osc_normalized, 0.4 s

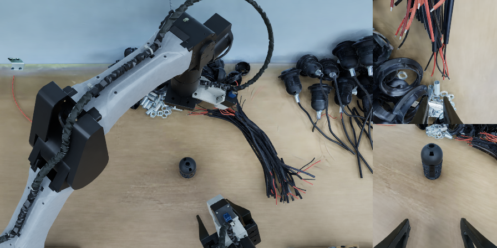R 103 -64 34, 73 39 -56, 47 -88 1, 67. L 354 6 43, 1 8 -100, -98 22 1, 20. Camera 54 -5 687, 35 0 -93, 0 -100 0

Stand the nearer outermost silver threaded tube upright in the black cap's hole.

[0.000, 0.000, 0.000, 0.000, 0.000, 0.000, -0.43, 0.004, -0.001, -0.001, 0.001, 0.001, -0.002, 0.59]
